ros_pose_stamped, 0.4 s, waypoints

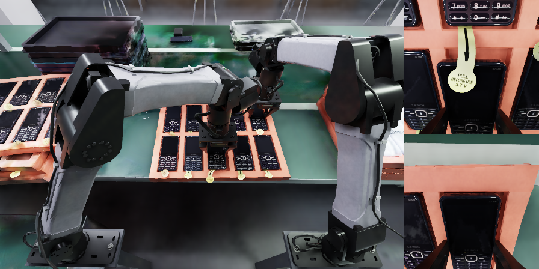R 413 -192 40, 0 1 -100, 2 -100 -1, 54. L 257 -38 50, 0 -1 -100, 2 -100 1, 55. Camera -64 0 537, 61 1 -79, 1 -100 0
right_pose: {position: {x: 0.4127, y: -0.1918, z: 0.0398}, orientation: {x: -1.000, y: -0.012, z: 0.000, w: 0.003}}
right_gripper: {position: 0.0543}
left_pose: {position: {x: 0.2565, y: -0.0375, z: 0.0499}, orientation: {x: 1.000, y: 0.010, z: 0.002, w: 0.003}}
left_gripper: {position: 0.0547}

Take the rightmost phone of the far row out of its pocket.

right_pose: {position: {x: 0.4041, y: -0.2265, z: 0.0949}, orientation: {x: -0.998, y: -0.010, z: -0.066, w: 0.013}}
right_gripper: {position: 0.0433}
left_pose: {position: {x: 0.2620, y: 0.0227, z: 0.0933}, orientation: {x: 0.999, y: 0.009, z: 0.020, w: 0.027}}
left_gripper: {position: 0.0443}
